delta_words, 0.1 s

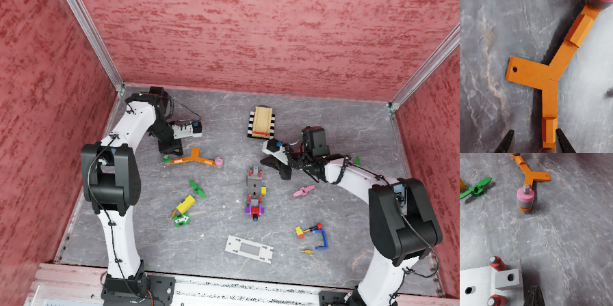R 121 758 367, -83 52 22, 25 -2 97, 0. L -170 768 422, 29 96 -3, 23 -10 -97, 35. Camera 827, 1 88 47, 100 -1 0

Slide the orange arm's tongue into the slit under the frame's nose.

R right 0 L left 11 down 4 near 16 tipnear 5 tipleft 2 close 1
